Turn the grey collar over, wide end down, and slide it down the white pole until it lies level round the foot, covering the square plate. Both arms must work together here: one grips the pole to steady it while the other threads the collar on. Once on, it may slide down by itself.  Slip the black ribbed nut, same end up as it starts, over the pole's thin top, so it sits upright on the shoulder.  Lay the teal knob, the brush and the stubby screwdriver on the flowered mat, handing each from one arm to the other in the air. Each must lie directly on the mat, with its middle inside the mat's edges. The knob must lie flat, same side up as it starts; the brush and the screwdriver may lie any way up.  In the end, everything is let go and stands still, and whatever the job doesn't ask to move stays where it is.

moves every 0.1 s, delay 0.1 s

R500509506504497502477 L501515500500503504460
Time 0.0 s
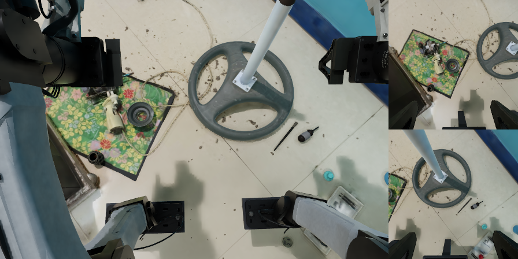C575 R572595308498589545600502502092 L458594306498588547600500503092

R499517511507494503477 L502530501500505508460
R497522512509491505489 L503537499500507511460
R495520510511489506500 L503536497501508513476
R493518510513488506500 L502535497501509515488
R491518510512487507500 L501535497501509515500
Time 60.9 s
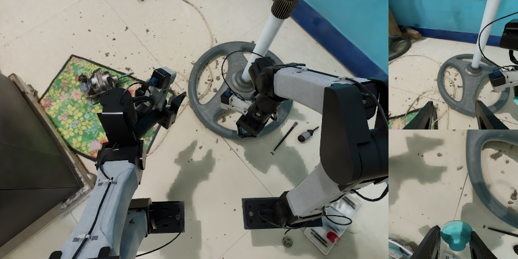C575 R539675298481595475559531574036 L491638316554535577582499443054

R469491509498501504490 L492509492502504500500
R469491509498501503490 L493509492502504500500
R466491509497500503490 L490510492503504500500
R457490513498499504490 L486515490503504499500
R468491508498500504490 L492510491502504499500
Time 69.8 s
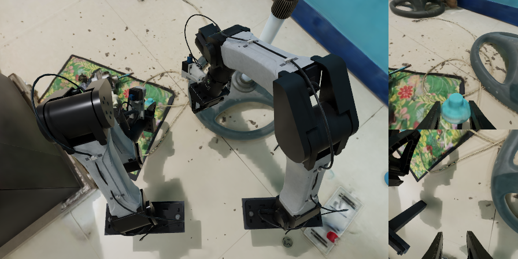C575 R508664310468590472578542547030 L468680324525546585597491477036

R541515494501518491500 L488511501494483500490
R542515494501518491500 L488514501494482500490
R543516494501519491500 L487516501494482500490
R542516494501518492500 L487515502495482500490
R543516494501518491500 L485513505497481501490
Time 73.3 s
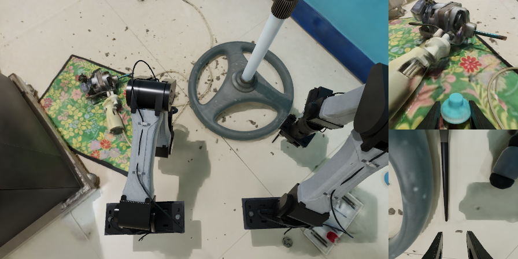C575 R586703299496600500575503434030 L448712328434543561568500574037

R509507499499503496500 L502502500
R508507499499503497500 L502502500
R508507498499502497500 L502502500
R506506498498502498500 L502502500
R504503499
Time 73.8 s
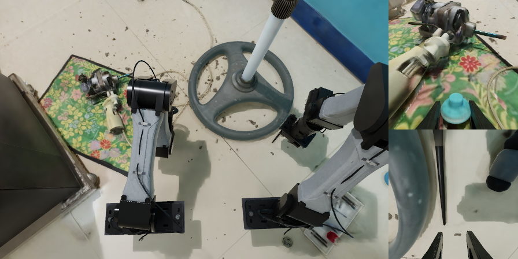C575 R587704299498600500574501433030 L449712328434543561568500573037

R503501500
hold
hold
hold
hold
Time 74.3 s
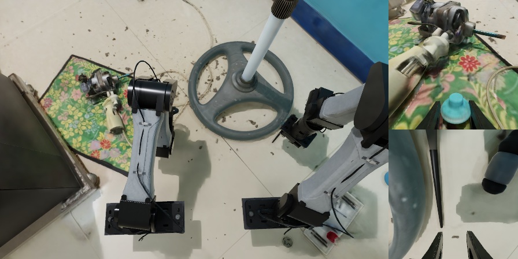C575 R588705299499600499573500432030 L449712328434543561568500573037

R499501505502499502490 L500500500500500500521
R499502511503499503490 L500500500500500500521
R499501510503499503495 L500500500500500500513
R497502511504499504500
R496503510504499505500
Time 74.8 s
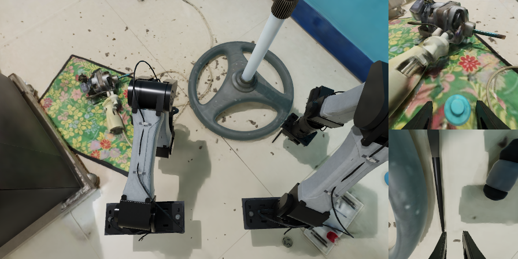C575 R589705301499600500573501432020 L449712328434543561568500573056

R496505510504499506500
R495505510505499506500
R495506509505498506500
R494506508505498506500
R495505506504497505500
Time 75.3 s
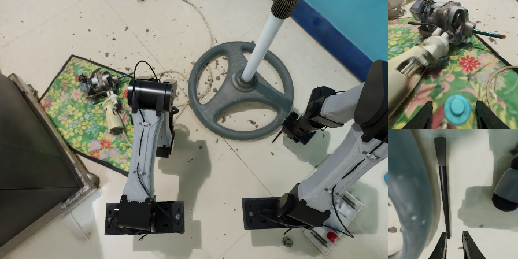C575 R589708304494600505572507431020 L449712328434543561568500573056

R495503505503497504500
R495501504502497503500
R496500504502498503500
R496499504502498502500
R496499503502498502500
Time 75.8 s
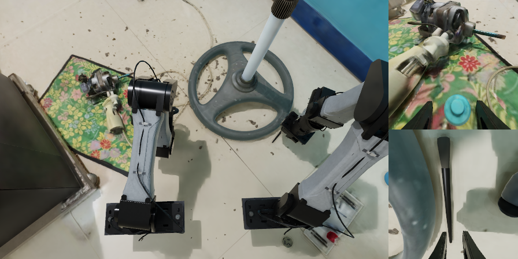C575 R589709305493600506572509431020 L449712328434543561568500573056

R496499502502498502500
R497499502502498502500
R497500501
hold
hold
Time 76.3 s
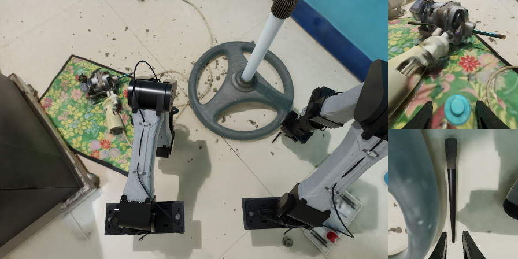C575 R588709306491599508573512432020 L449712328434543561568500573056

hold
R500500498
R500500498
R500500498
R500500498
R500500498
R500500498
R499500498
R499500498
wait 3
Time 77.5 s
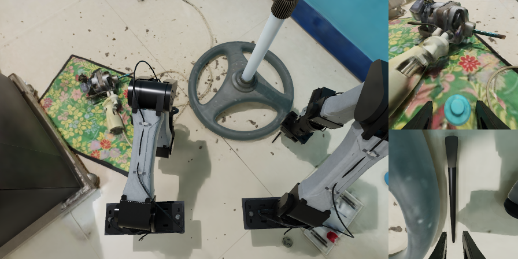C575 R588709305490599508573512433020 L449712328434543561568500573056

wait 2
R500505501
R499509502
R498511500
R497512498
R497511501
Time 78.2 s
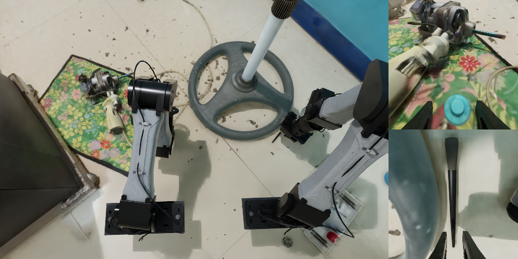C575 R588711305491599508573513433020 L449712328434543561568500573056

R498510502499499500500
R499509503
R500508504
R500507506
R500506506
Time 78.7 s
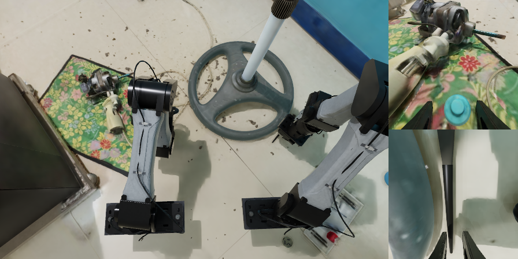C575 R587714304490599507573512432020 L449712328434543561568500573056

R501505507
R501503507
R501502508
R501502508
R501502508
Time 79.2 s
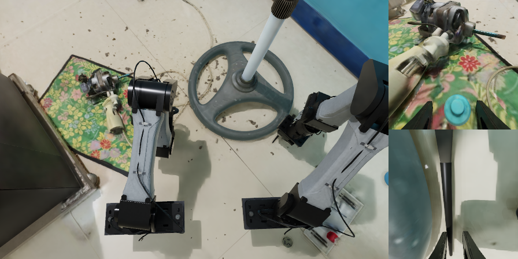C575 R587715304490599507573512432020 L449712328434543561568500573056

R500502506
R499501504
R499500502
R499500502500500500479
R499500502500500500479
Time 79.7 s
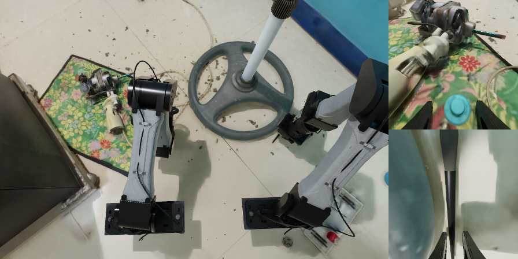C575 R588715306490599508573512433006 L449712328434543561568500573056

R499501501500500500494
R500501499499501500494
R500501499499501500494
hold
hold
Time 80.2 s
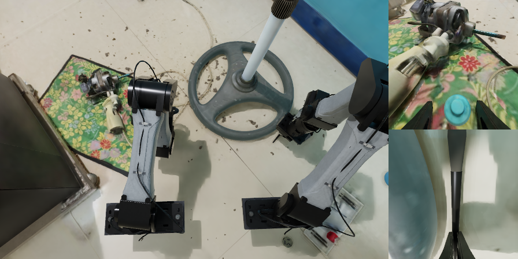C575 R587715306491599508573512433006 L449712328434543561568500573056

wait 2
R500490496500499501494 L500488500
R500479494500498502494 L500476500
R498468490502496505494 L501466501500502498500
R497460491506494506494 L503458504501503496500
R493457490509492509494 L506460504500507493479
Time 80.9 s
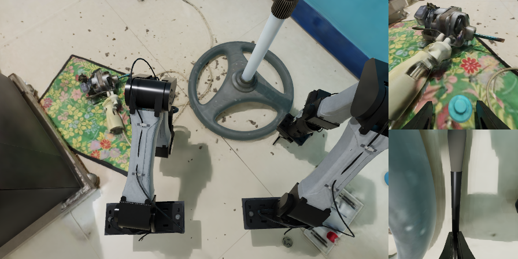C575 R586711303487599504573512433006 L449707327434544561568502573056

R488458487509491511494 L508464502500509489479
R480461486509490512494 L511469500498513485490
R475462487509489513494 L512472499497515482500
R471464489510489513494 L515473500497518480500
R468466490510490513494 L518474500497519479500
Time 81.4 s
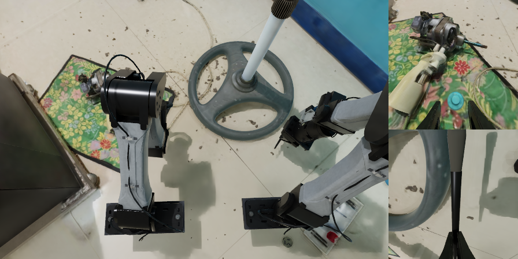C575 R580697297473596507576526441006 L452695325448557564576496565036

R465469491510490513494 L521474500497521478500
R462470491510490514494 L522474499498522478500
R458472493510489514494 L523473498498522478500
R457473493510489515494 L524473497498523478500
R455474494510490515494 L526472497499523478500
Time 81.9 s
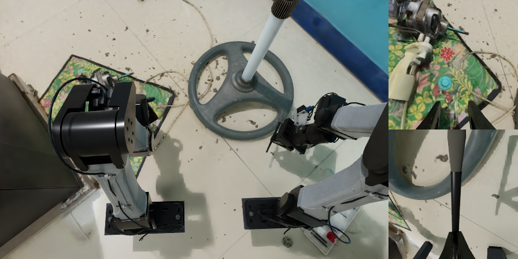C575 R567687293457590510577542452006 L456688321478574564584481551036

R455475494509491515494 L526471497500523478500
R453475495509491515494 L526469499500523478500
R453476495508492516494 L525465504502523478500
R453477495507493517494 L524461508505522478500
R453478496506493517494 L523460507505522478500
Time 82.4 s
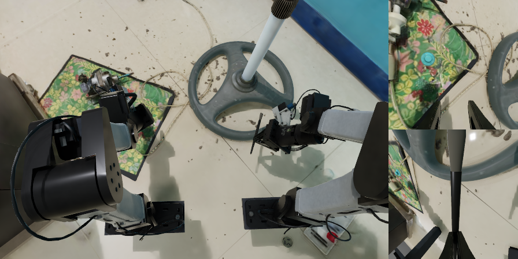C575 R550680292442581510575557466006 L464682315514583554585462537036

R453479498507493517494 L523461505505522478500
R453479498506494517494 L522460506506522478500
R453480498505494517494 L522460506507521478500
R454480498504494517494 L522462505507521478500
R454481498503494517494 L523466503506520478500
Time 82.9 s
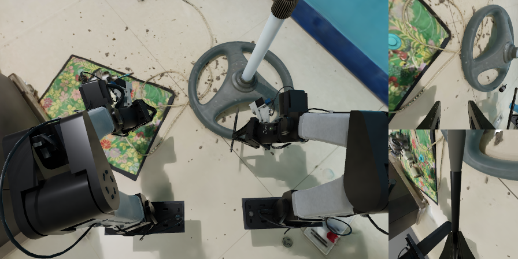C575 R531674294427568509566573483006 L473672312551577538576439522036

R455483497501494517494 L523470501505520478500
R456486496499493517494 L523472501505519478500
R458489495497493516494 L521474502506518478500
R472491494496496512494 L514479506509512484500
R475490497497496511494 L513483507510510485500
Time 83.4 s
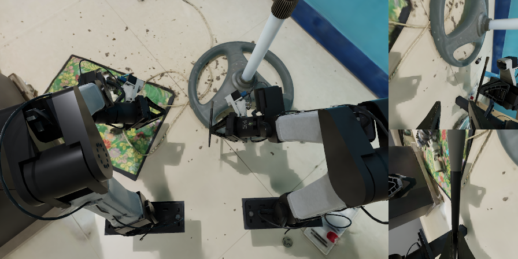C575 R515671296417556505555583493006 L480666308575564519562423514036

R476490502499496511494 L514485505507510485500
R474491502500494511494 L515487505505510484500
R482491502499496508494 L510489507507506488500
R485490503500496507494 L509490508508505490500
R486490504501497507494 L509491507507504490500
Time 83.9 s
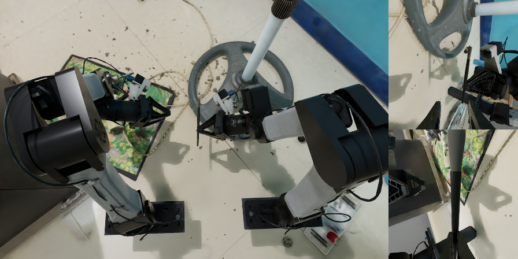C575 R506670297412548501547588494006 L485664307585552508551414509036

R486490505502496507494 L509493507505504490500
R488491503501497507494 L508494507505504491500
R489491503502497506494 L507493508505503492500
R489492502502497506494 L507493508505502492500
R489492502502496506494 L507494507505502492500
